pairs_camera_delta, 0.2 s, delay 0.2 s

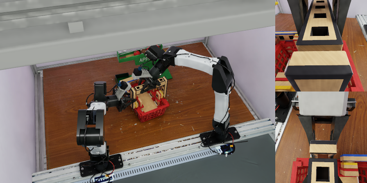R 17 -12 1302, -63 71 33, -43 -66 61, 31. L -26 33 1321, 87 -12 48, 43 66 -61, 31. Camera 1164, 1 -67 -74

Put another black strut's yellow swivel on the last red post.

R: position x=-9 y=+0 z=-9 rotation rx=-1.0 ry=-3.6 rz=+0.6 grip=-31 | L: position x=+8 y=-7 z=-6 rotation rx=+3.8 ry=+3.0 rz=-0.6 grip=-31
